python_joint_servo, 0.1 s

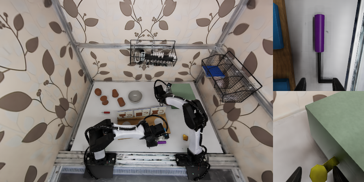R joints 25 118 81 -16 45 43, 492 -200 102, 68 -46 -57, -55 -83 1, 46. L joints -72 101 65 -38 3 13, 106 -53 56, 2 -28 -96, -100 -7 0, 38. Camera -124 55 898, 63 1 -77, 1 -100 -1
right.servo_j([0.438, 2.064, 1.411, -0.288, 0.790, 0.752])
right.gripper.move(0.046)
left.servo_j([-1.261, 1.758, 1.137, -0.665, 0.058, 0.233])
left.gripper.move(0.038)

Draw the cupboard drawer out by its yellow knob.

right.gripper.move(0.041)
left.gripper.move(0.040)
